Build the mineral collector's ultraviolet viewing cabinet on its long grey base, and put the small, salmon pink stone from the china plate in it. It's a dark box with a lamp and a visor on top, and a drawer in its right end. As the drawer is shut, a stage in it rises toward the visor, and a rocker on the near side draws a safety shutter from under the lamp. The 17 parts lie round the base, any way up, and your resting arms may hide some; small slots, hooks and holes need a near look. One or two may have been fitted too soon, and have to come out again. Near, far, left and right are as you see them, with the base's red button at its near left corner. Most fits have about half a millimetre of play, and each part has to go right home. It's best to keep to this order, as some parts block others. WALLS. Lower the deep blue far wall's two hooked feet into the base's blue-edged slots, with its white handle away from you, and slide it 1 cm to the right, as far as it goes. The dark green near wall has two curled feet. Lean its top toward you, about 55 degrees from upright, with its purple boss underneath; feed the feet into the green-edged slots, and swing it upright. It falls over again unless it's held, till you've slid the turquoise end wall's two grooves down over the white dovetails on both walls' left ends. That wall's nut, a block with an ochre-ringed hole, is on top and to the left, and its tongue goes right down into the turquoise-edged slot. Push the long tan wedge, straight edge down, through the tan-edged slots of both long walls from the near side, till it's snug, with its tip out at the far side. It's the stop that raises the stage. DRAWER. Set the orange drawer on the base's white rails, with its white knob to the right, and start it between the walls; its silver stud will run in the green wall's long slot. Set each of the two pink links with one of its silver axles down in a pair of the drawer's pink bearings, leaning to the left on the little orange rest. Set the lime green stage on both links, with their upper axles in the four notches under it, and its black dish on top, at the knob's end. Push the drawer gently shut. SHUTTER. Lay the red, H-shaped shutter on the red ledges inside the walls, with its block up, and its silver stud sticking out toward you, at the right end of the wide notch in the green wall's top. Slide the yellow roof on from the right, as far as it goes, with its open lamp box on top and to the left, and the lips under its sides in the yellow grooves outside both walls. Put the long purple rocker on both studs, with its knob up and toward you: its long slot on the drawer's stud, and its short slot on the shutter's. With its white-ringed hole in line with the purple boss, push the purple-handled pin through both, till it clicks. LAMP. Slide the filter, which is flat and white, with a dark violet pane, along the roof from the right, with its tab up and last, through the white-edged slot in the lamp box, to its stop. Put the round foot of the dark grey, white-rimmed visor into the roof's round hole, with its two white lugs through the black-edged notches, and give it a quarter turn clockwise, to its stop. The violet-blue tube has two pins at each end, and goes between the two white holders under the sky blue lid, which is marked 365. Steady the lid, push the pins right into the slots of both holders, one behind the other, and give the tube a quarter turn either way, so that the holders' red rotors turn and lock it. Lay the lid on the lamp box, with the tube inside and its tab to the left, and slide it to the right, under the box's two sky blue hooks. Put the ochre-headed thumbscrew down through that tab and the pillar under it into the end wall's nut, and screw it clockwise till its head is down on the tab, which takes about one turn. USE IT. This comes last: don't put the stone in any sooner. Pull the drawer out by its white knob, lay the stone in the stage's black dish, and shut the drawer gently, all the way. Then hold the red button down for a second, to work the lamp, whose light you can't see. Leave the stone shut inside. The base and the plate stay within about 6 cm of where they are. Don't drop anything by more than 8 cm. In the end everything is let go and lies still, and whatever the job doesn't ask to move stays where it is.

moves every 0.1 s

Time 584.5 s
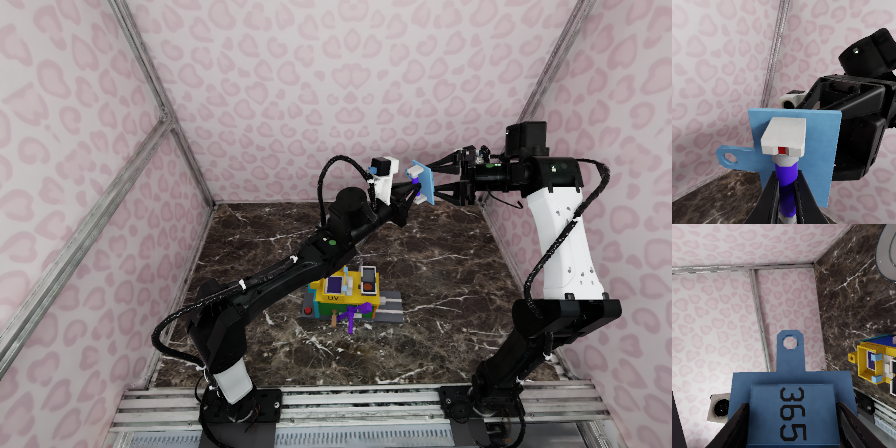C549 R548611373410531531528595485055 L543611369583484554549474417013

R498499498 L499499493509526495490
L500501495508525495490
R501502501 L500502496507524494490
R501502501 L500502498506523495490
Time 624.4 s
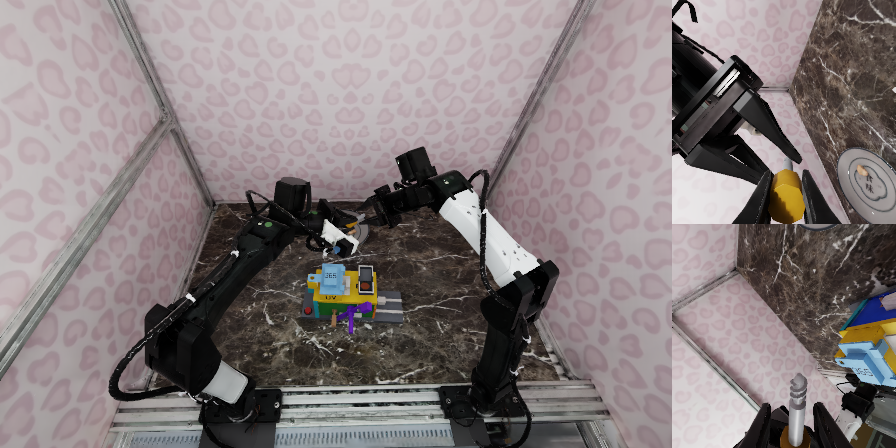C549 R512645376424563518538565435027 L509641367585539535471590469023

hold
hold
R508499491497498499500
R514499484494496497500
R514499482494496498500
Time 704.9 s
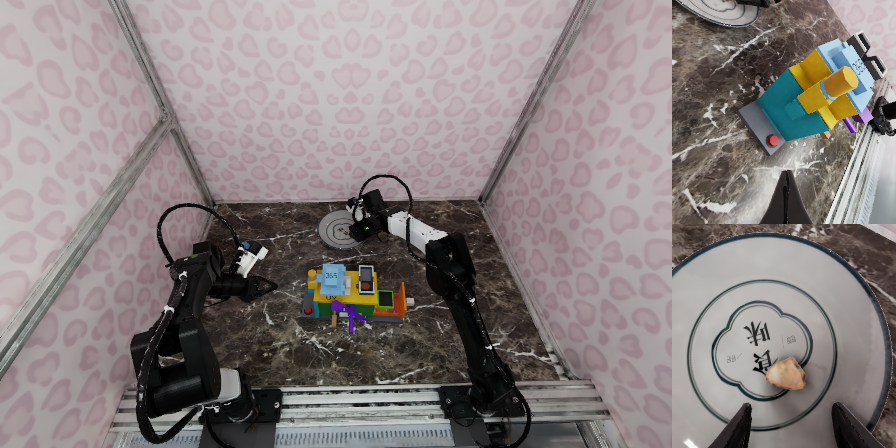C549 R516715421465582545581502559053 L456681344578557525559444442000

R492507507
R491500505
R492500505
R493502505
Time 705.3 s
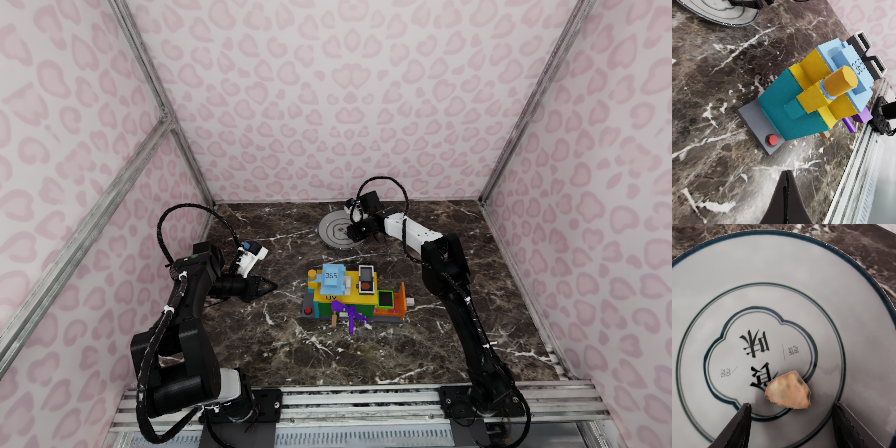C549 R514717423465582545581502559053 L456681344579557525559444442000

R494504504
R495504502
R495505502499500499492
R495507502499500499492
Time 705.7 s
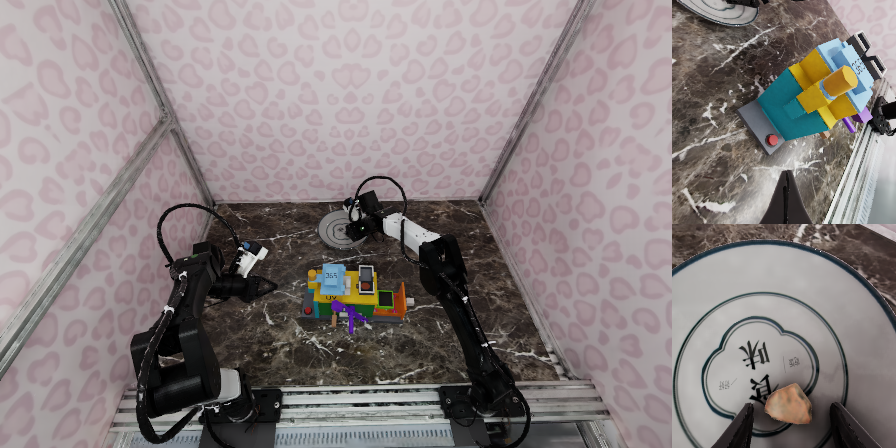C549 R513718425464581547581502559048 L456681344579557525559443442000

R497506500499500499495
R499506497
R499505496
R499506496
R499505496
R499505496
R499505496
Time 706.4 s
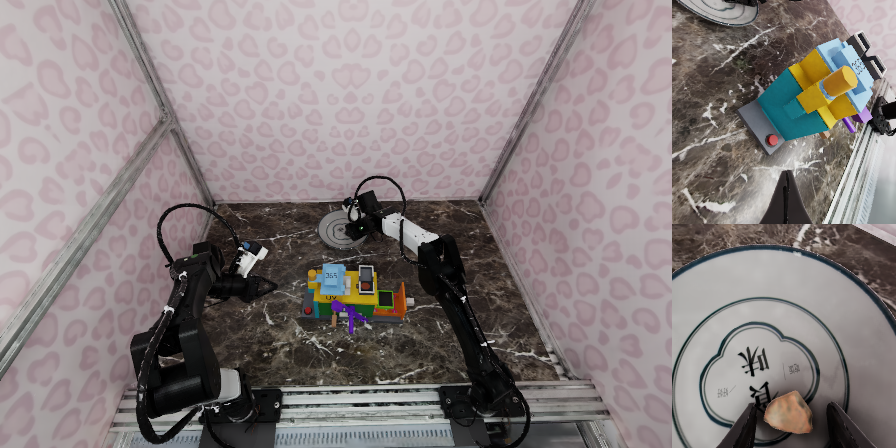C549 R512718425464581547581501559046 L456681344578557525559444442000

R500505496
R501505497
R502504497
R502504497
R502504498
R502504497
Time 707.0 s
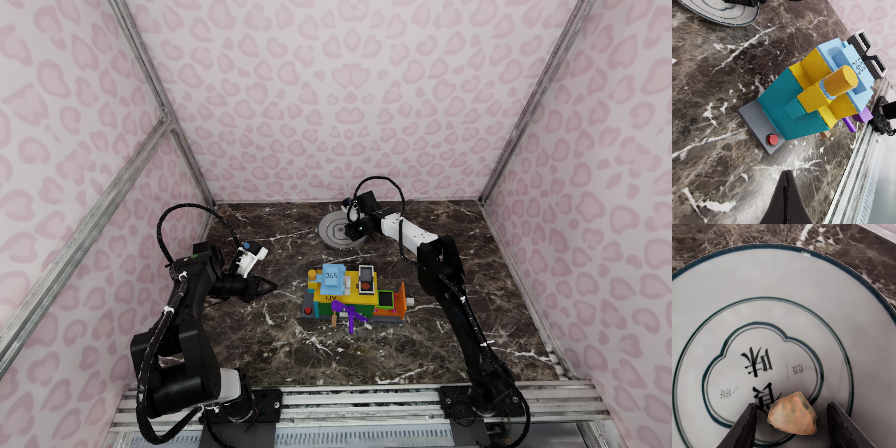C549 R511718425465581547581501559046 L456681344578557525559444442000

R502504497
R502504498
R502504498
R502504498
R501503499
R501503499
R501503499
R501503499
R501503499
R501503499
R501503499
R501503499
R501503499
R501502499
R501502499499500499495
R501503499499500499495
R501502498499500499490
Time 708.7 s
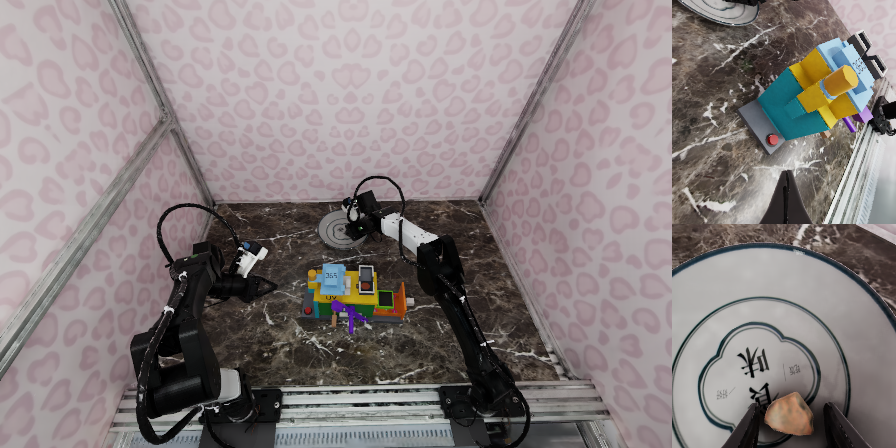C549 R512718425466581547581500558040 L456681344578557525559444442000

R500502498499500500490
R499502497499500500490
R499502497499499500490
R499502497499499500490
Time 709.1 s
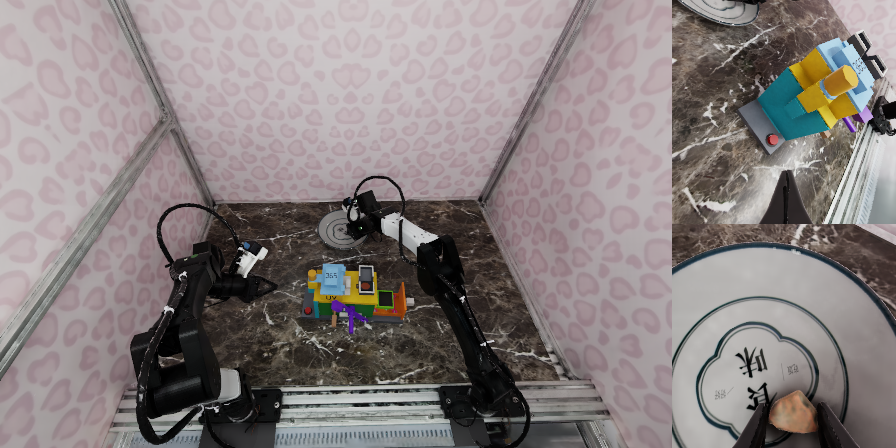C549 R512718425466581547581500558032 L456681344578557525559444442000

R499502497499499500495
R499502497499499500495
R499502497499499500495
R499502498499499500505
R499502497
R499502498
R499502498
R499502498
R499502498
R499502498
R499502498
R499502498
R499502498
R499502498
R499502498
R503497493497500499500
R507493489495500498500
R507481489497500499500
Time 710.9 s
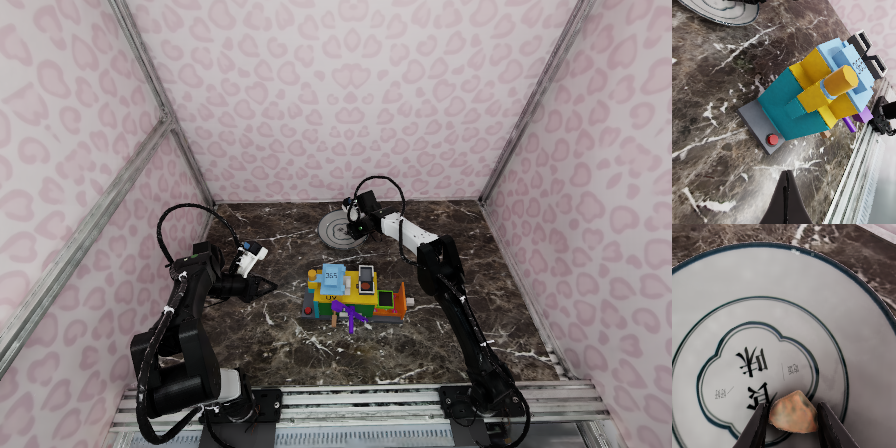C549 R512718425466582546581501559032 L456681344578557525559444442000

R508469490
R508464493500501500500
R506459500503502500500
R505459505506502501500
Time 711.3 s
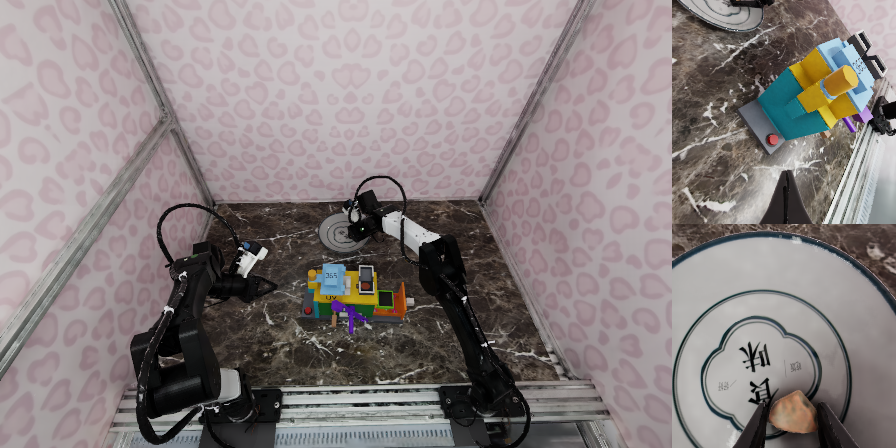C549 R513718420466585540580504560032 L456681344578557525559444442000

R504459509508503501500
R503459511509503501500
R503459512509503502500
R503460513509503502500
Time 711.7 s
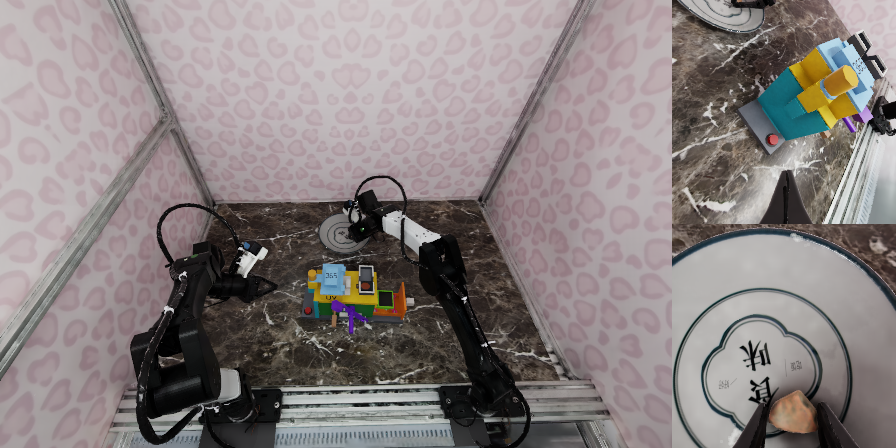C549 R513718420466586539580504560032 L456681344578557525559444442000

R503459513509503502500
R502460514510503502500
R501461516511502502500
R498463519512502503500
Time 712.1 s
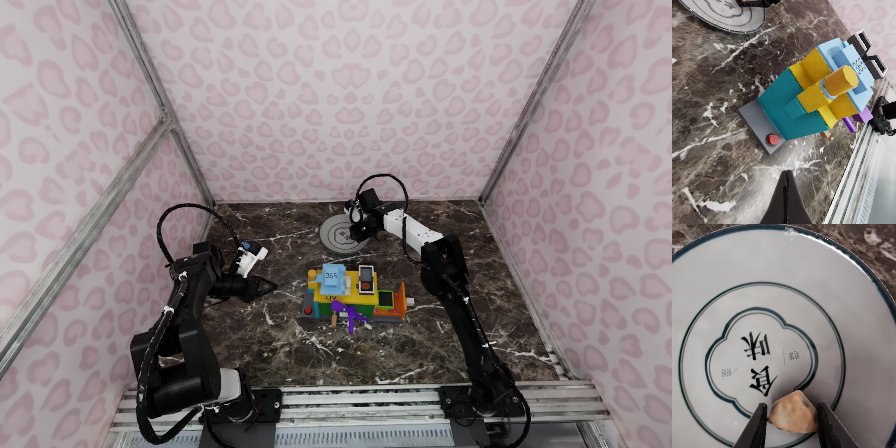C549 R515715418469587538581503559032 L456681344578557525559444442000

R496469518511502504500
R496478516509501504500
R496487513507501503500
R497493509504500502500
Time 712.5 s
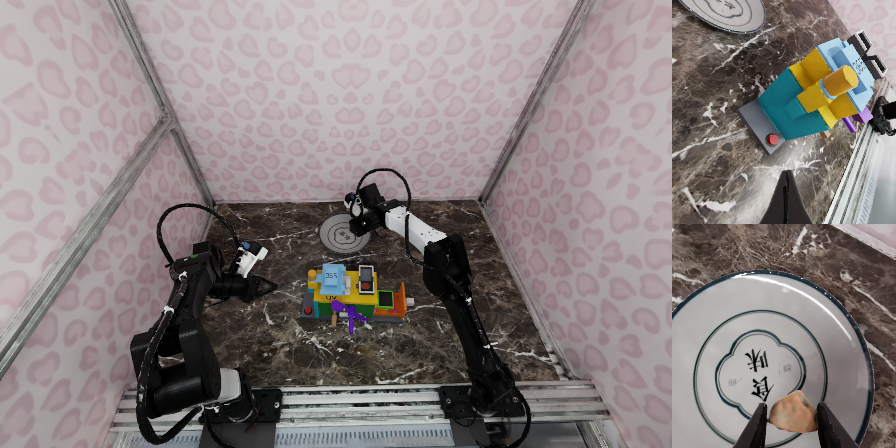C549 R514709421467583544581501558032 L456681344578557525559444442000

R498496506
R499498503
R499501501
R499506499
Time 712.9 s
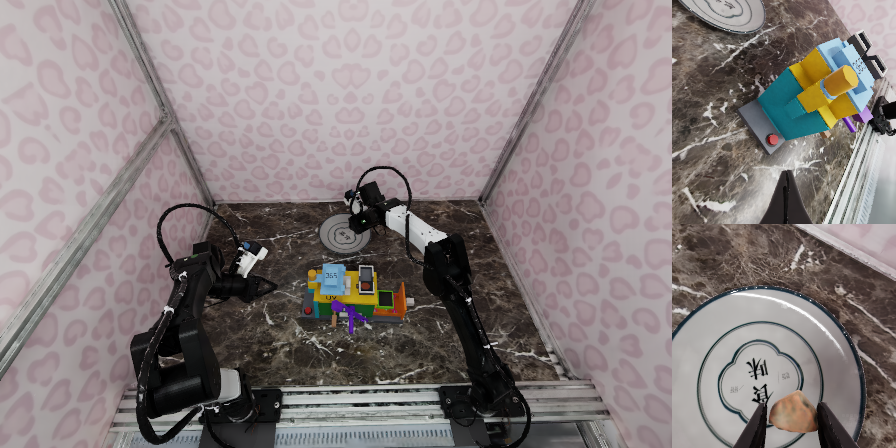C549 R514707423466582547581501558032 L456681344578557525559444442000

R500506499
R501506499
R501506499
R500507498
R500507498
R500506498
R502502492497504499500
R503497486495507499500
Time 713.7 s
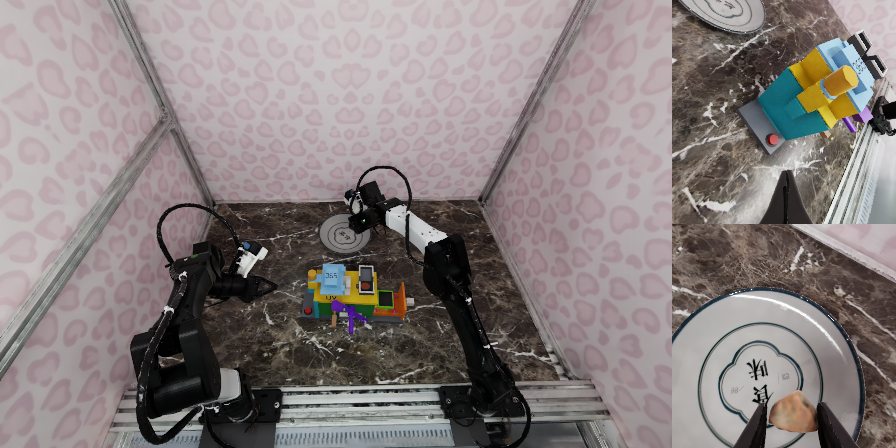C549 R514707423466582547582501557032 L456681344578557525559444442000

R503481471494510499500
R500464456494510500500
R498443442497510501500
R497427439500510503500
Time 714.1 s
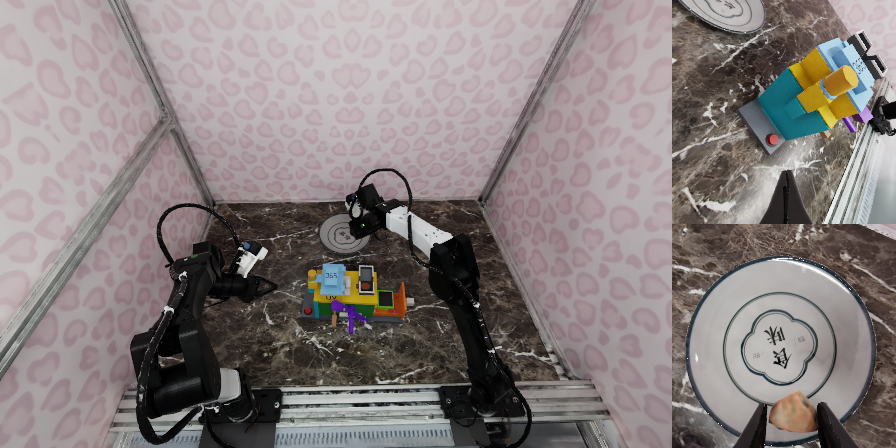C549 R514701410471585543586503550032 L456681344578557525559444442000

R503428435501511503500
R511439434500511502500
R520456430498512500500
R524466427496512500500
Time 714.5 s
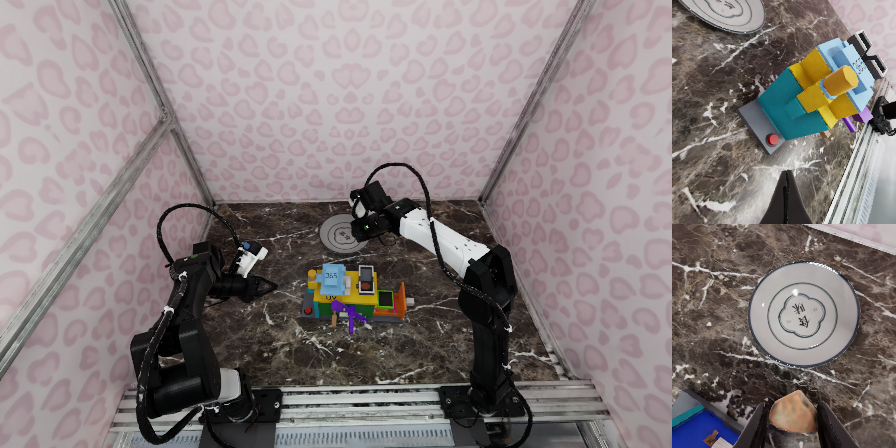C549 R515680390472583547590506543032 L456681344578557525559444442000

R529473426497513500500
R532475425498513500500
R538480426499513501500
R542485427499513501500
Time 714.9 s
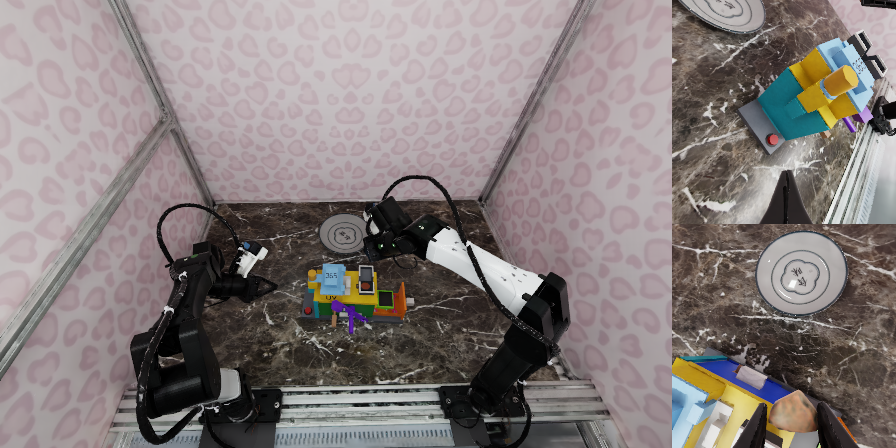C549 R523671366475584549593508535032 L456681344578557525559444442000

R545493430499513501500
R546499433500512502500
R539507443502509504500
R531512453505506506500
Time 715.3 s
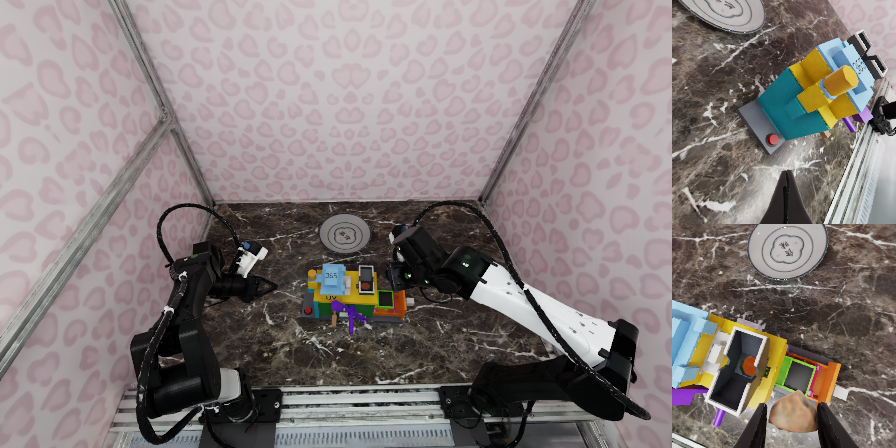C549 R536668345474582552595512528032 L456681344578557525559444442000

R523527468503504503500
R517538479501502499500
R512536490499502497500
R509529494499502496500
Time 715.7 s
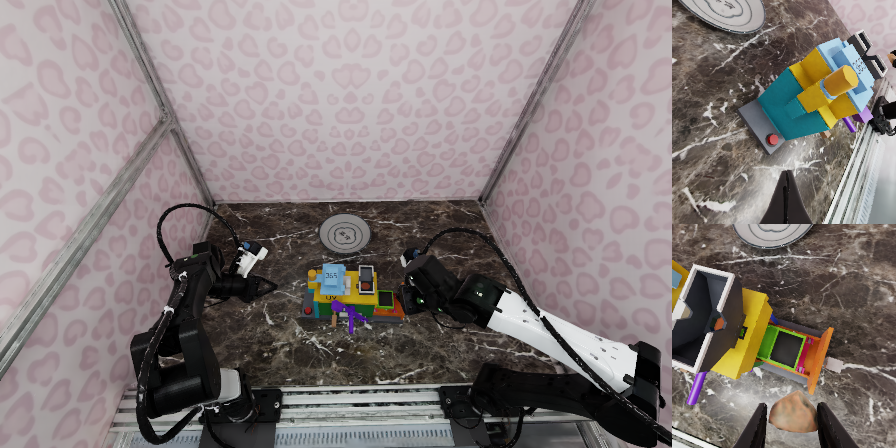C549 R542679337476583550596511527032 L456681344578557525559444442000

R504513498
R502506500
R494504507505501503500
R488505513507501506500
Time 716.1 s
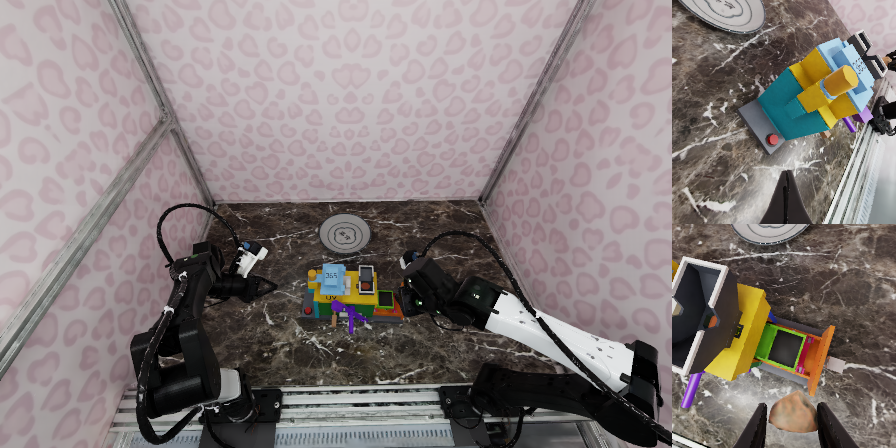C549 R541681338475582551596512527032 L456681344578557525559444442000

R486513515506501505500
R485519515504501503500
R488527512501501500500
R492531509500501498500
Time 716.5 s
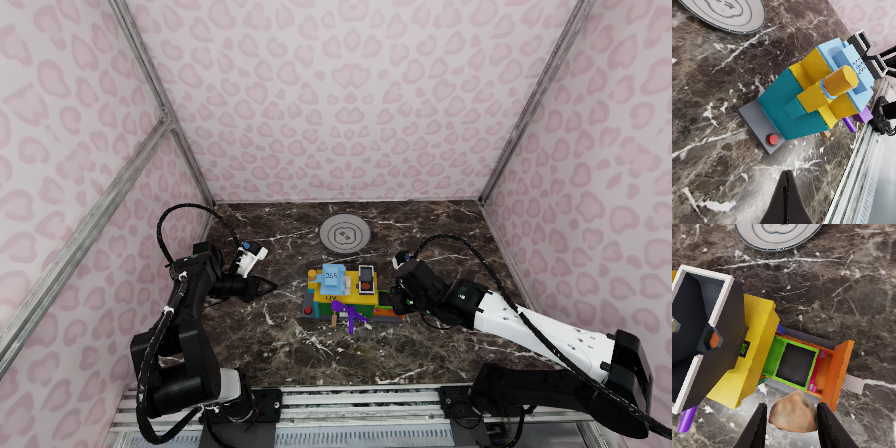C549 R537685341473581553595514527032 L456681344578557525559444442000

R497528505499501497500
R500524502499501497500
R502515501
R503511501
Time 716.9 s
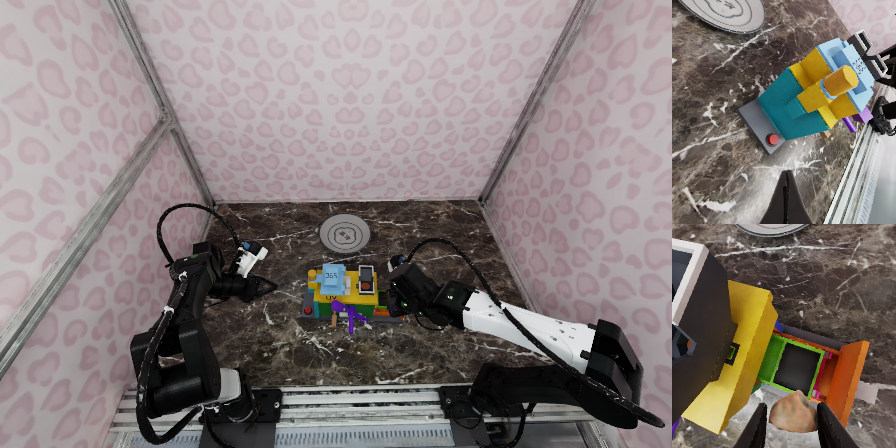C549 R535691342475582551596512527032 L456681344578557525559444442000

R503508500
R503508500
R504508499
R505509499
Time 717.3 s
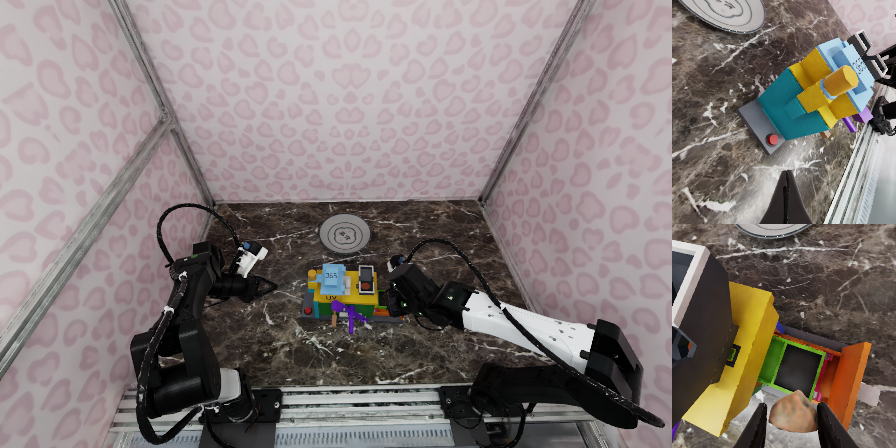C549 R535692342475582552596512527032 L456681344578557525559444442000

R504507499
R503504500
hold
hold
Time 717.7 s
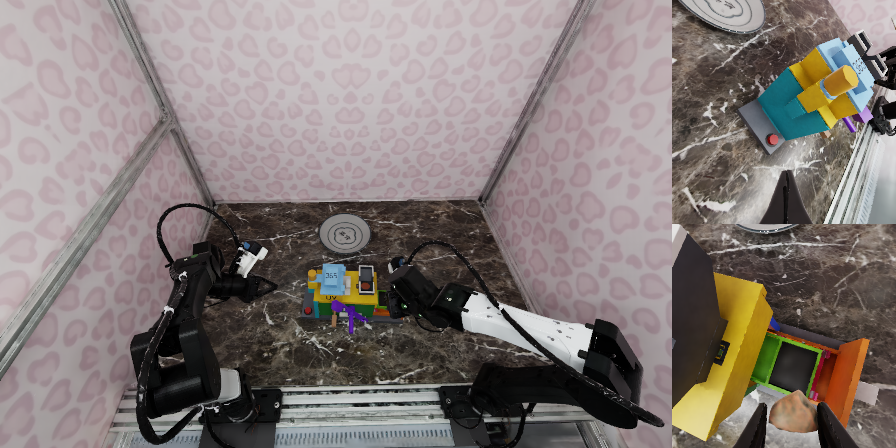C549 R536693342476582552596511526032 L456681344578557525559444442000

hold
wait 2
R498502504
R495503508502500501500
R494508510
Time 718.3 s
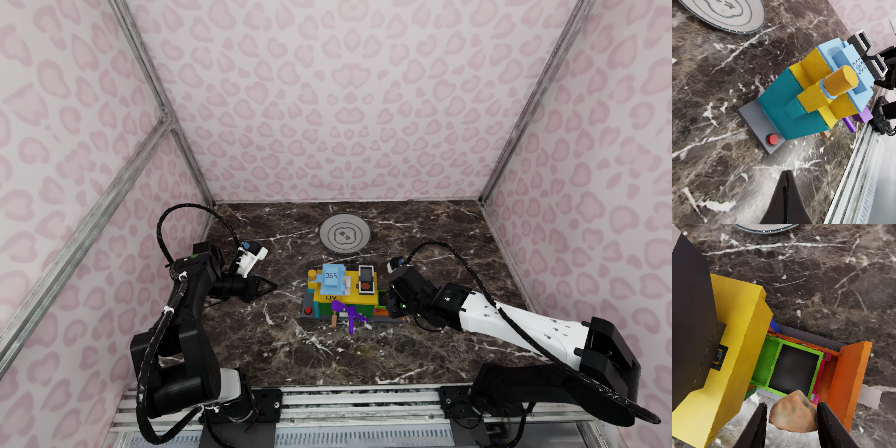C549 R535694343477582552596511526032 L456681344578557525559444442000

R494510512
R495512511502499499500
R495511510
R495507508
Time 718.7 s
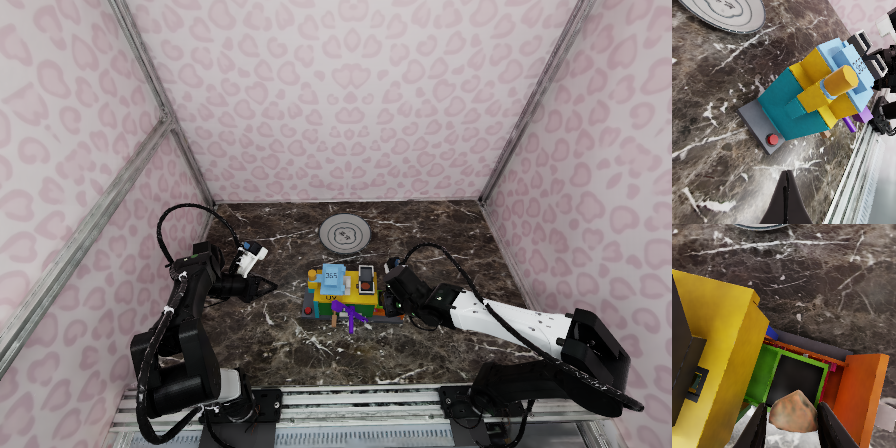C549 R535699345478582553596510525032 L456681344578557525559444442000

R496506507501499499500
R497505506
R498505505
R499504505
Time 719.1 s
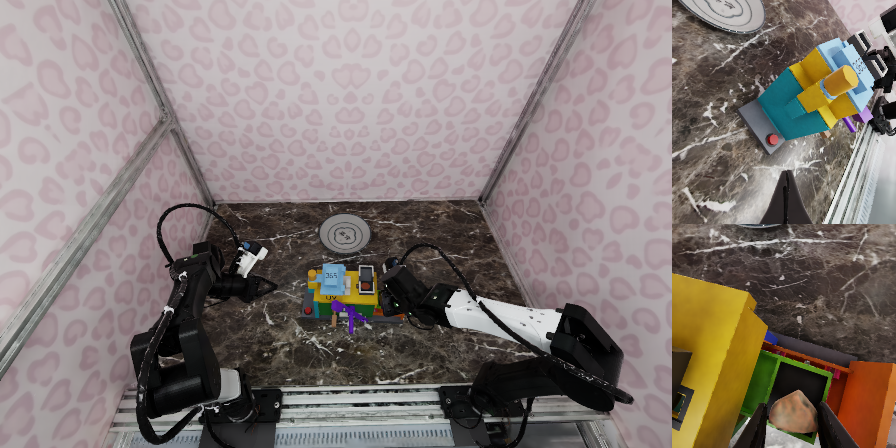C549 R534701347478582553596510525032 L456681344578557525559444442000

R499506505
R499507503500498499500
R499507502499498498500
R499503502
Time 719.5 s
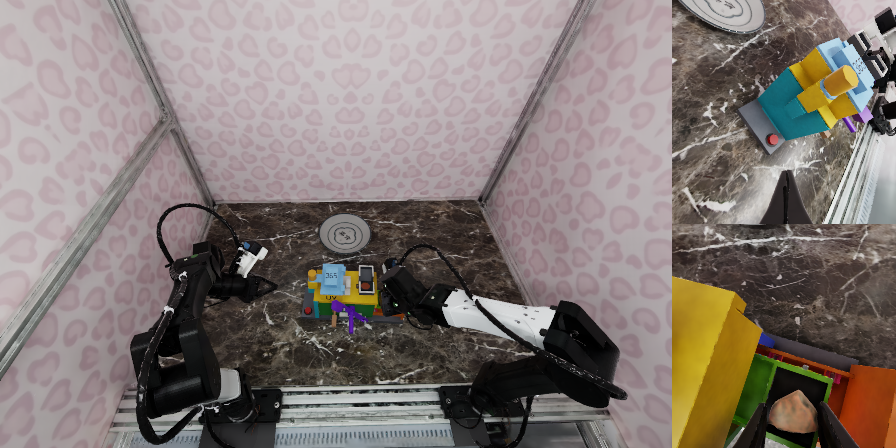C549 R534703348479582553597509524032 L456681344578557525559444442000

R499501501
R499499501
R498499501
R498499501
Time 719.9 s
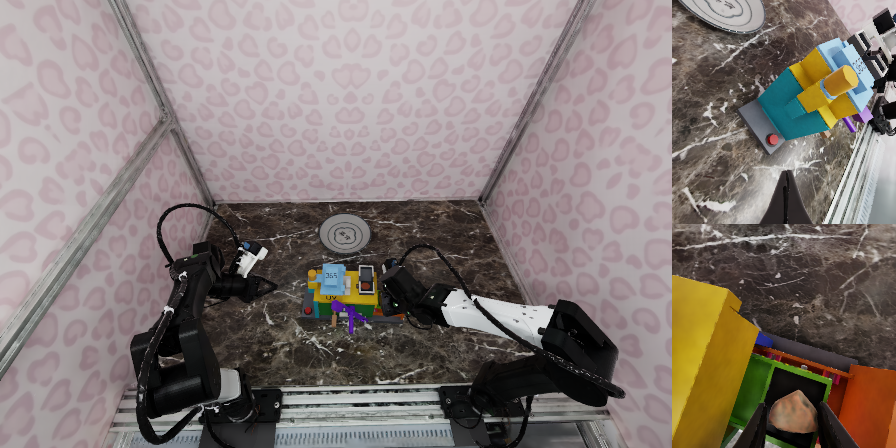C549 R534703348480583553597508525032 L456681344578557525559444442000

R498499501
R498498501
R497498500
R497498500
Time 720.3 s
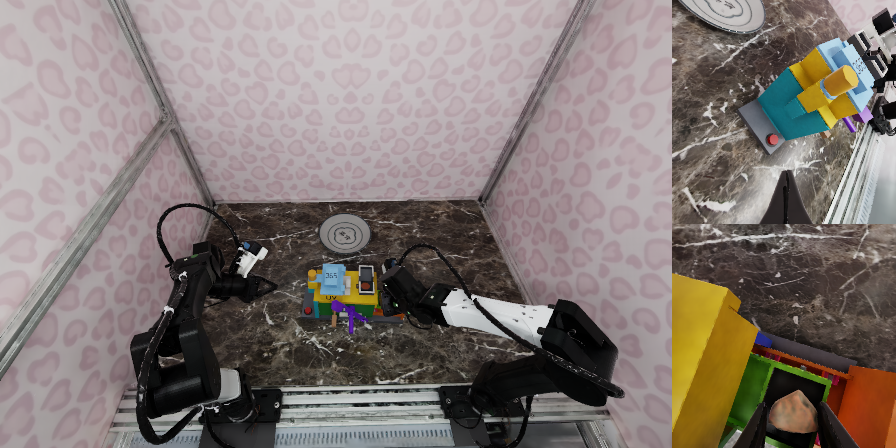C549 R534704348480583552596508526032 L456681344578557525559444442000

R497498500
R497498500
R498498501
R499498501
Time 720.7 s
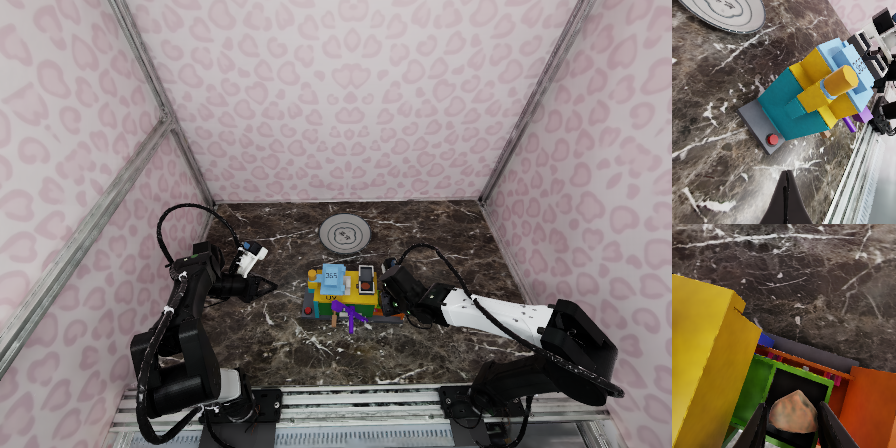C549 R534703348479583552596508526032 L456681344578557525559444442000

hold
hold
hold
R500500500500500500509
hold
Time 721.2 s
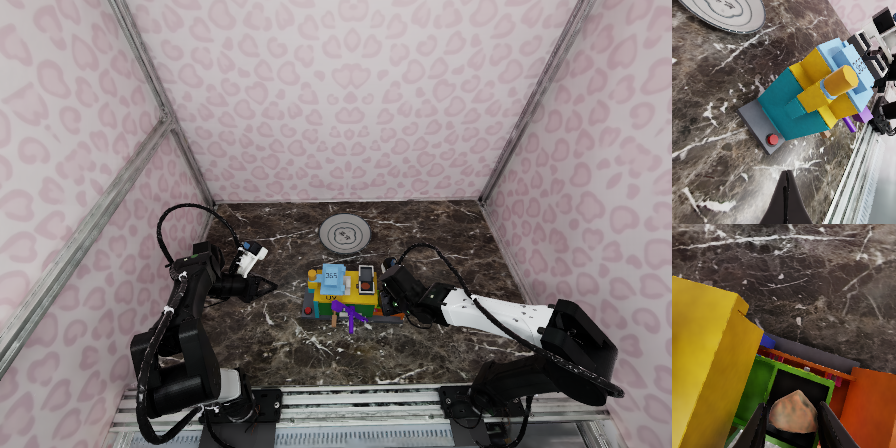C549 R534703348479583552596508526032 L456681344578557525559444442000

hold
hold
hold
R500500500500500500514
hold
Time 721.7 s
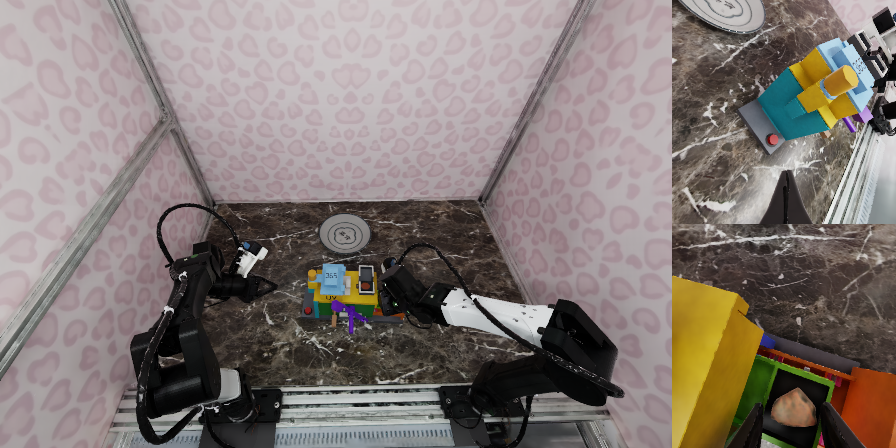C549 R534703348479583552596508526037 L456681344578557525559444442000

R500500500500500500496
R501501499500500500489
R501501499500500500494
hold
